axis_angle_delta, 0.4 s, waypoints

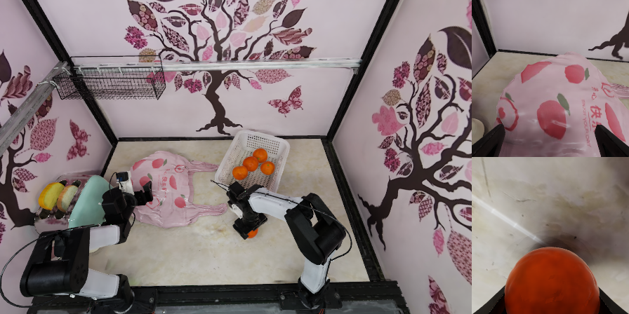R 229 -120 36, -3 -2 -100, 63 -77 0, 71. L 387 324 128, 95 0 -32, 2 -100 6, 94. Camera -120 -63 913, 63 -1 -77, -2 -100 -1

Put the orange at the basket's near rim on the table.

right position: 0.2 0.1 -0.7; rotation: 0.36 -0.61 0.70 1.6; gripper: 9.1
left position: 0.0 0.0 0.0
